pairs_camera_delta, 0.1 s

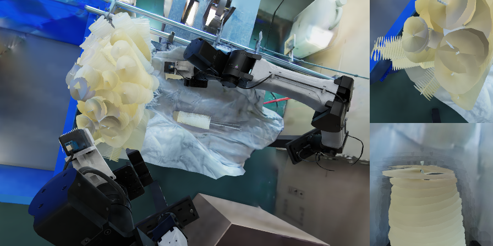R 1 -176 741, -51 -19 84, 9 -98 -17, 55. L -152 81 424, -36 -36 86, 89 -42 20, 95. Camera 754, 20 -5 -98

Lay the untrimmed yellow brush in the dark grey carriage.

R: position x=-3 y=+0 z=+2 rotation rx=-0.3 ry=-0.5 rz=+0.5 grip=-1 | L: position x=+0 y=+0 z=+0
